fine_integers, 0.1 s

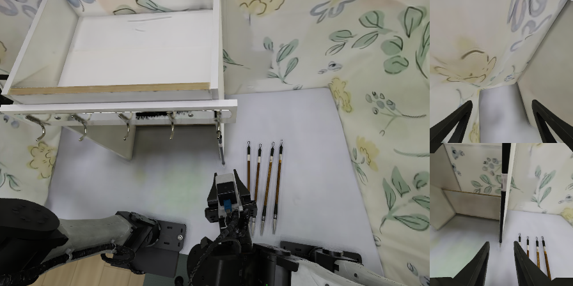R 161 31 165, 93 27 -26, 29 -96 5, 40. L 272 510 314, 83 0 -55, 0 -100 0, 94. Camera 89 13 614, 31 12 -94, 15 -99 -7
16123,3091,16480,-23488,-3954,-18223,3985,27237,50985,31380,-27659,-49,-14890,9400

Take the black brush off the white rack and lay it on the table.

16103,3358,17668,-22841,-3216,-18903,4004,27237,50980,31381,-27661,-49,-14891,9400
